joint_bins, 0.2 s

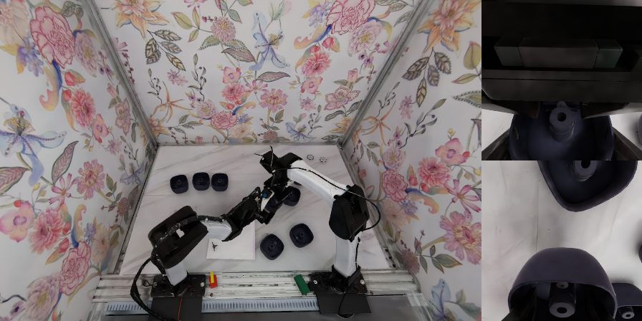R joints 35 114 99 -73 -1 85, 314 -80 121, 2 3 -100, -77 -63 -4, 46. L joints -51 100 39 39 -1 -1, 291 -56 117, 60 -71 -36, -77 -64 -1, 83. Camera -126 75 910, 64 -1 -77, -2 -100 0

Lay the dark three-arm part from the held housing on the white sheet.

127 133 128 128 127 127 121 128 128 128 128 128 128 189
